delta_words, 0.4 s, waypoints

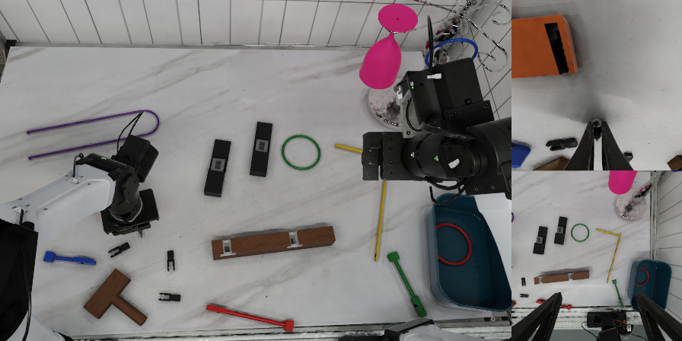R 253 548 286, 1 90 43, 100 -2 2, 92. L -193 835 261, 1 100 0, 95 -1 31, 10. Camera 849, 6 90 42, 100 -6 0

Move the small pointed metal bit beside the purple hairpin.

R right 0 tipaway 0 L left 5 up 41 away 1 cw 2 close 10
